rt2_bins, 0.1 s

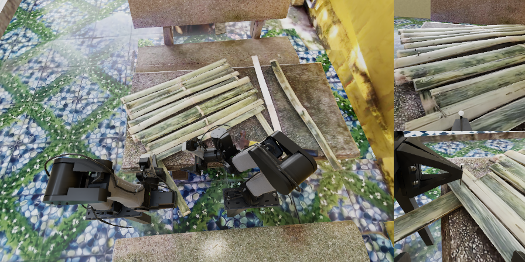R 162 -13 55, 12 91 -39, 99 -13 -1, 92. L 166 106 60, 98 -6 -17, -5 -99 9, 1. Camera -135 -45 856, 46 -3 -89, -7 -100 0

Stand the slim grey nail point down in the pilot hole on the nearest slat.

0 128 128 128 128 128 128 0 128 128 128 128 128 128 255
